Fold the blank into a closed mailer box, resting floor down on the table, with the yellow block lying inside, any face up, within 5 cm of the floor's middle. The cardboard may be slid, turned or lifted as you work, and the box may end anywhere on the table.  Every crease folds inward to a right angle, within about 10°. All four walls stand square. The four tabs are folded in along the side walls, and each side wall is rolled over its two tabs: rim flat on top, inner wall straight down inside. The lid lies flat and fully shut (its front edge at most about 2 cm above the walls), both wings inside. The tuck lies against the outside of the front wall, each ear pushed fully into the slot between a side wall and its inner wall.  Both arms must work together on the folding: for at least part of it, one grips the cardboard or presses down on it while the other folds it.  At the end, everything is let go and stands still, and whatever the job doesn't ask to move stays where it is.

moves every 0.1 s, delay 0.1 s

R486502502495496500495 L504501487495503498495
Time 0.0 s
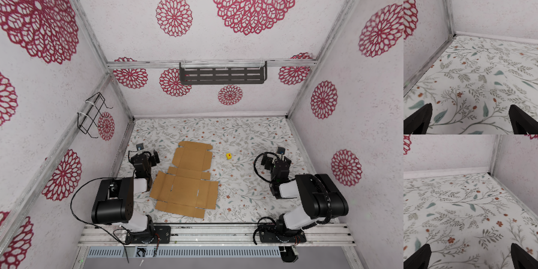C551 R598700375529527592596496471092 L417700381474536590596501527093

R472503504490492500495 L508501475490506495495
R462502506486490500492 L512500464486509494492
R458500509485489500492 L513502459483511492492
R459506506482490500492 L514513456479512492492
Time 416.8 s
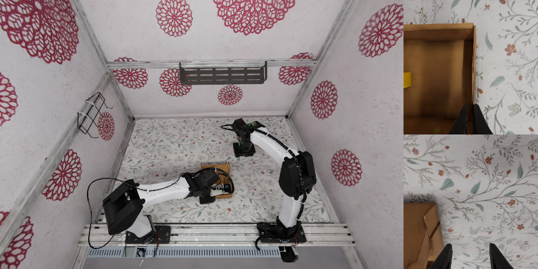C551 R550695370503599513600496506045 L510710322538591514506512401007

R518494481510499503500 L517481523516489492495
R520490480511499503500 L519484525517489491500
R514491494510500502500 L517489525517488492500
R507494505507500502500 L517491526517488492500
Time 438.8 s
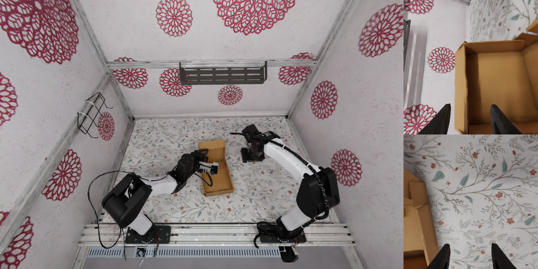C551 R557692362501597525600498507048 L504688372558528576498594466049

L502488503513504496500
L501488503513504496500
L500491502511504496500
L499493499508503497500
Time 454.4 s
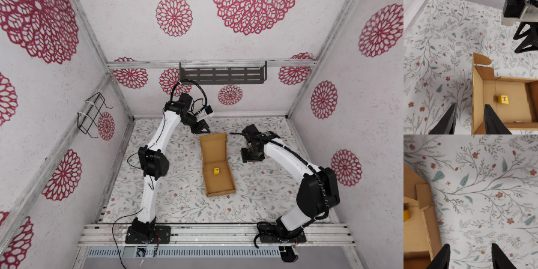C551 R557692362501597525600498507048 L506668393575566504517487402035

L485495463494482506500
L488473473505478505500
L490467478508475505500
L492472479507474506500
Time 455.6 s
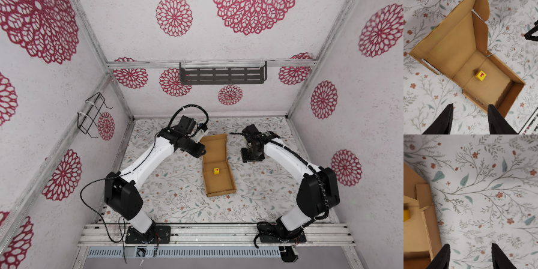C551 R557692362501597525600498507049 L497674363547584528574480435043

L492498488504470506500
L491499487504469506500
L490500486503469507500
L488501484503469507500
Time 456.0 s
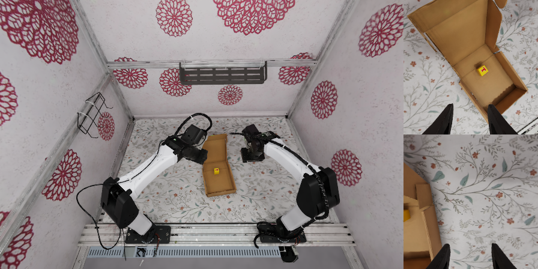C551 R557692362501597525600498507049 L498676356533588535588485455043

L489506484503471507500
L490510484503474506500
L492512485503477506500
L495514486504478505500
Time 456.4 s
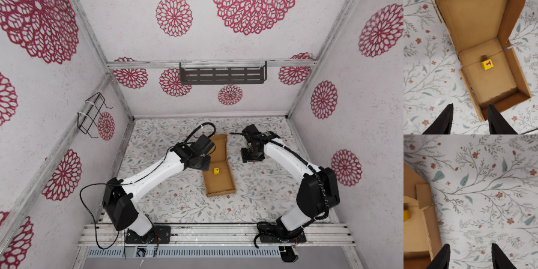C551 R557692362501597525600498507049 L498681349519591538597490476043

L496515487504479505500
L497519487503479506500
L497520489503480507500
L496518491503482507500
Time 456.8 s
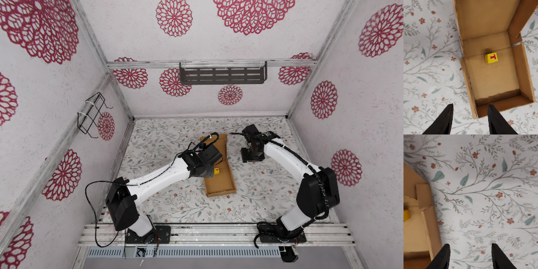C551 R557692362501597525600498507049 L500686343510592539599493492043

L495515492504485506500
L493508497505489505500
L493505498505491505500
L493504499505492505500
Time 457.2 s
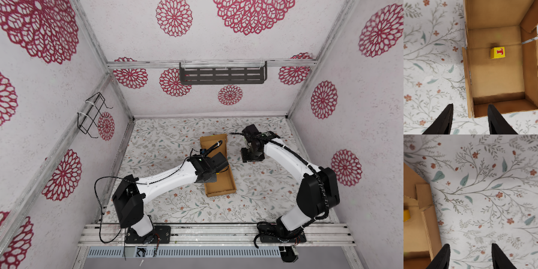C551 R557692362501597525600498507049 L501691339502592538600496504043

L494506498504493505500
L494506497504493505500
L494506498504493506500
L494506497504494506500
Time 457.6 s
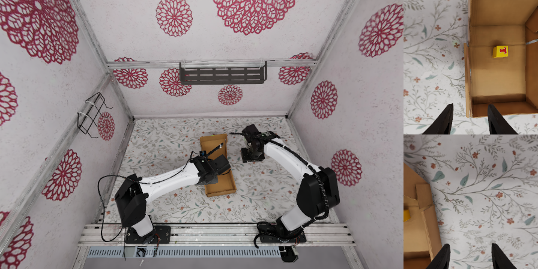C551 R557692362501597525600498507049 L501693338500593538599496510043

L494504499505495506500
L494500501505497505500
L493498503506498504500
L493498503505498504500
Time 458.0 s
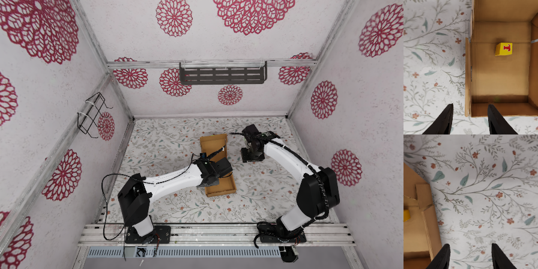C551 R557692362501597525600498507049 L502695336497593537599498513043

L493498503505499504500
L493498503505499505500
L493498503505499505500
L493498503505499505500
L493498504505499505500
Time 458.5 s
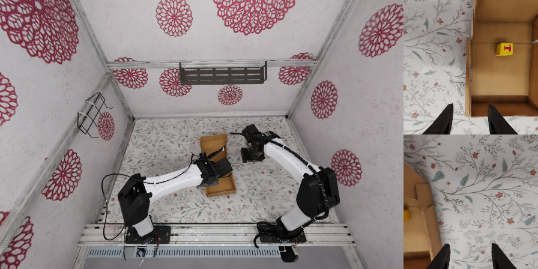C551 R557692362501597525600498507049 L502695336497593537599498514043

L494498504506500505500
L494497504506500504500
L494497504506500504500
L494497504505500504500
L494497503505500504500
L495505504506500504510
L496513505507499505510
L496520505508499505506
L499522507509499504500
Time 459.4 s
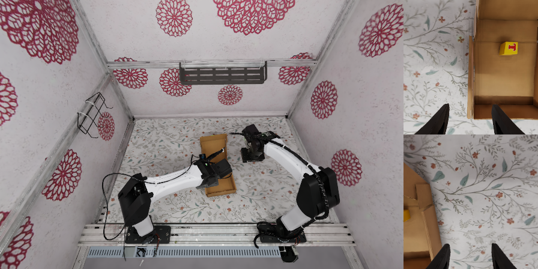C551 R557692362501597525600498507049 L501698336495593536599500515053

L500521508510499503500
L502520510511499502500
L502518511510499502500
L501517513509499501500
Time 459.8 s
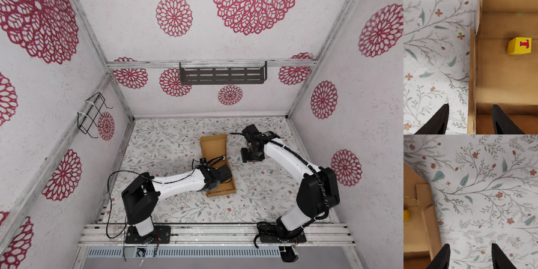C551 R557692362501597525600498507049 L500706336493592538599501515053

L499515515508499501500
L498515515508500501500
L497515515508500502500
L496515516507500503500
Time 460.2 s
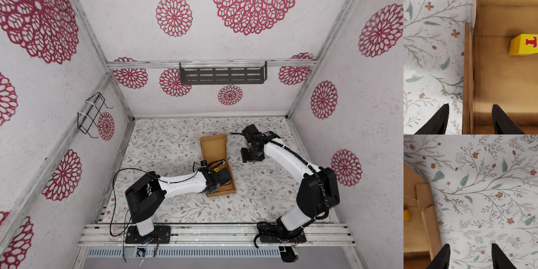C551 R557692362501597525600498507049 L502713337494592540599500515053

L495510515507500503500
L496506513507500503495
L495504511507500503495
L495504511507500503492
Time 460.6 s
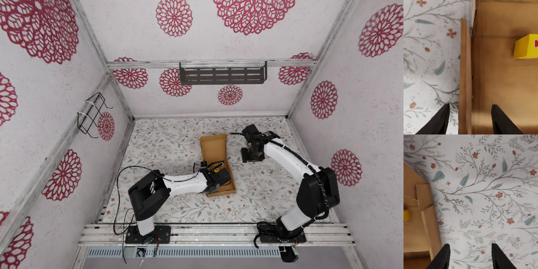C551 R557692362501597525600498507049 L502717338495591540599499515050

L494506510506500504495
L495504510506500504492
L497502510506500504492
L499500509506500504492
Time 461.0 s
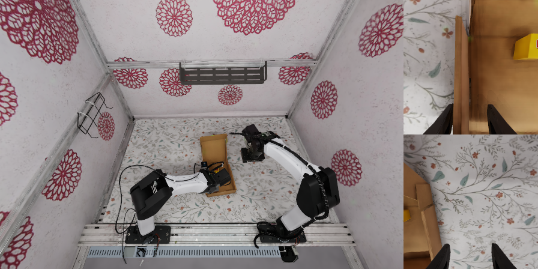C551 R557692362501597525600498507049 L503719339495591541599499515040

L500499510506500504492
L500497510506500504492
L501494510507500503492
L501492510507500502492
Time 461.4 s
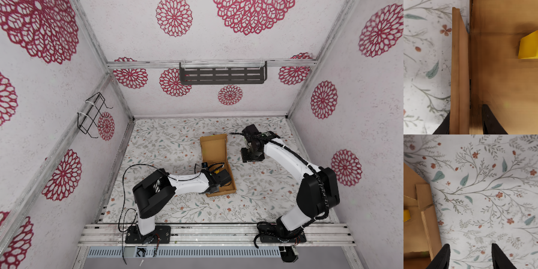C551 R557692362501597525600498507049 L503721339494592540599500515028

L500492510507500502492
L500492509507500502492
L500492509507500502492
L501492509507500502495
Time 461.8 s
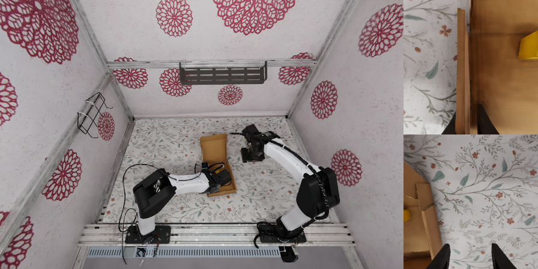C551 R557692362501597525600498507049 L503721339494591540599500515017

L500492509507500502500
L501492509507500502500
L500492509507500502500
L500492509507500502500
L501492509507500502500
L501492509507500502500
L499492509507500502495
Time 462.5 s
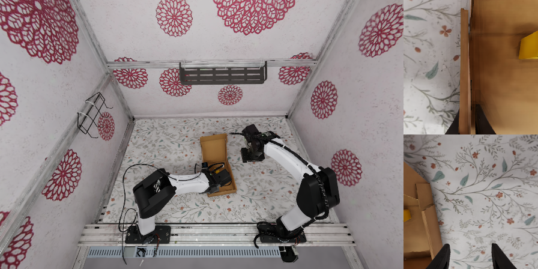C551 R557692362501597525600498507049 L503721339494591540599501515014

L498492509507500502495
L498492509507500502500
L498492509507500502500
L498492508507500502500
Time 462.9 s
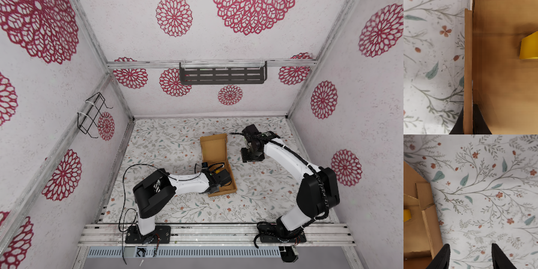C551 R557692362501597525600498507049 L503721339494591540599501515008

L498492508507500502500
L498493507506500502500
L498493507505500502500
L498493506505500502500
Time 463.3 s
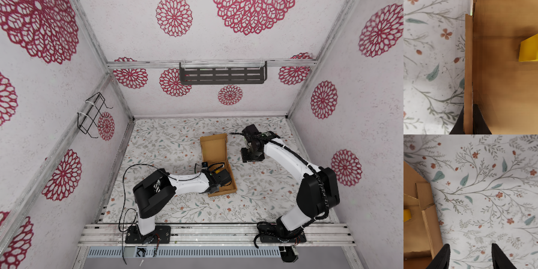C551 R557692362501597525600498507049 L502721340493591541599501515008

L498493506505500502500
L498493506505500502500
L498493506505500502500
L498494506505500502500
L499494505504500501500
L500495503503500500500
L501495502
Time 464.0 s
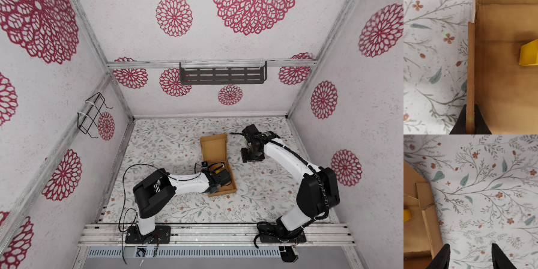C551 R557692362501597525600498507049 L502720341492590543599502515008

L501496502
L501496502
L501496502
L501496502
L501496502
L501496501
L501496501
L501497500
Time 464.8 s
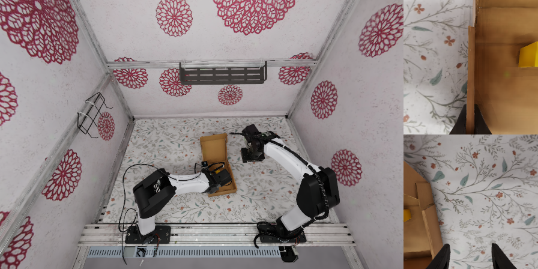C551 R557692362501597525600498507049 L502720341492589545599502515008

L501497500
L501497500
L501497500
L501497500
L501497500
L500497500
L500497500
L500497500
L500498500
L500498500
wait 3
L500499500500500502500
L501499500
L501499500499500504500
L501500501499500505500
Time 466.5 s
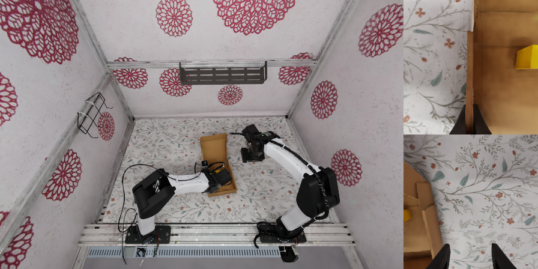C551 R557692362501597525600498507049 L502719342492589546599501515008

L500502500499500505500
L499506499499500504500
L498509497498500504500
L498509497498500504500
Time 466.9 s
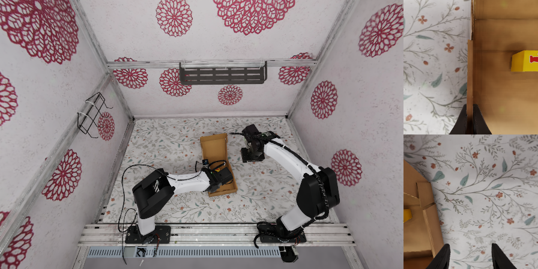C551 R557692362501597525600498507049 L503716343491588547599501516008

L498510497498500504500
L498510497498500504500
L498510497498500504500
L498510497497500504500
L498510497497500504500
L498508497498500503500
L499505498
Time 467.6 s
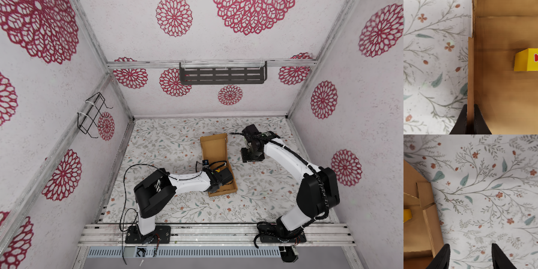C551 R557692362501597525600498507049 L502718343490588546599503516008

L499505498
L499505498
L499505498
L499505498
L499505498
L499505498
L499504499
L499502499
hold
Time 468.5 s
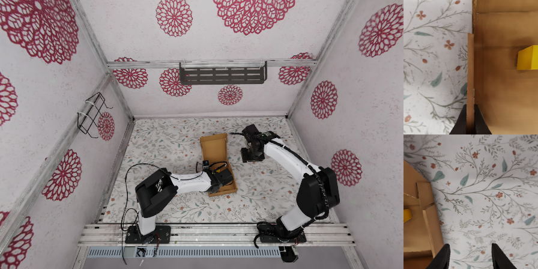C551 R557692362501597525600498507049 L502719342489588545599505515008

hold
L500500500499500500528
L500500500499500500528
L500499500500500500515
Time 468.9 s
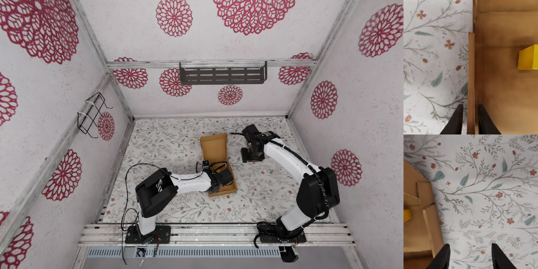C551 R557692362501597525600498507049 L502719342488588545599505515028

hold
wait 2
L501493498500500499500
L501487496500500497500
L501481494500500496500
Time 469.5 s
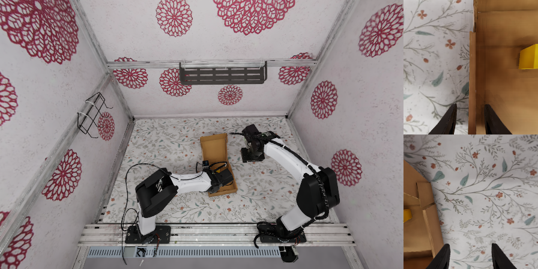C551 R557692362501597525600498507049 L502719342488588545599506515035

L502475494501499494500
L503468494500499494500
L504465495499499494500
L504464495497499495500
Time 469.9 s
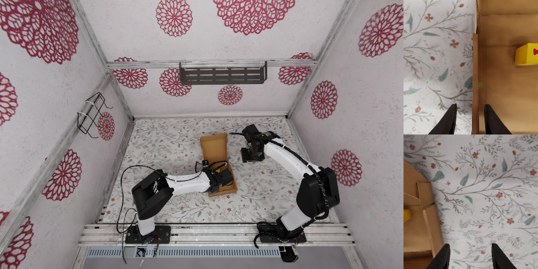C551 R557692362501597525600498507049 L502714341489588545599505515035

L501465493496499496500
L506472501494499496514
L511478511493499497514
L517483519492500497508
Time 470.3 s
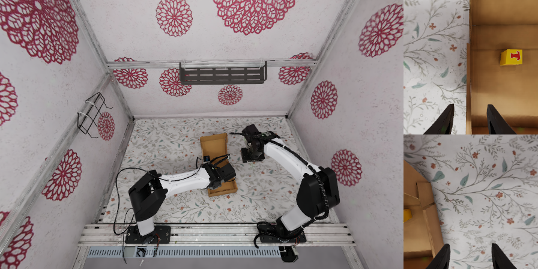C551 R557692362501597525600498507049 L505704341492589544599502515045

L516492523491500499500
L514504519490501501505
L515509514490503501505
L509509507492503500500
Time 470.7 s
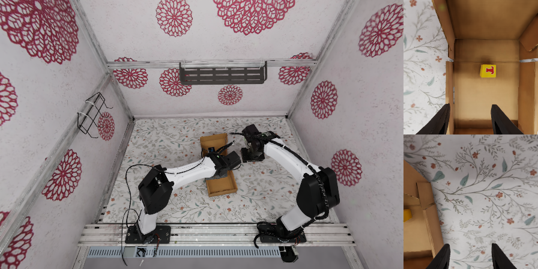C551 R557692362501597525600498507049 L512701349494592539599500515052

L509508506493503500500
L509506507494503499500
L512505510495503498500
L508506507496502499500
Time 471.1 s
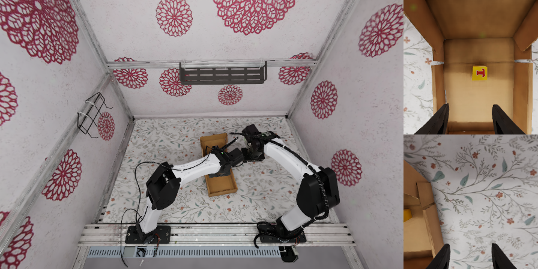C551 R557692362501597525600498507049 L516703351494593535599501512053

L505506506496501499500
L505505506496501499500
L506504507496501498500
L506504507496501499500
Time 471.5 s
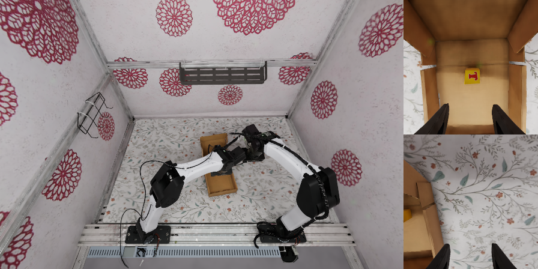C551 R557692362501597525600498507049 L519704353495594534599502511053

L506505507496501499500
L506505506496501499500
L503505505496501499500
L500504503497500499500
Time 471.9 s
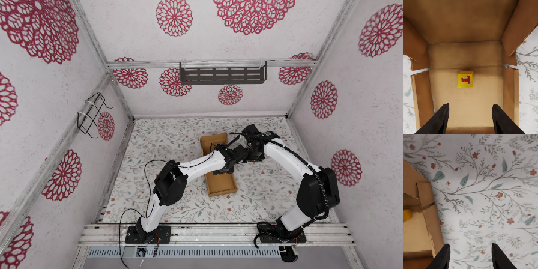C551 R557692362501597525600498507049 L521705354495594532600502509053

L499502502497500499500
L499502502
L499502502
L499502502
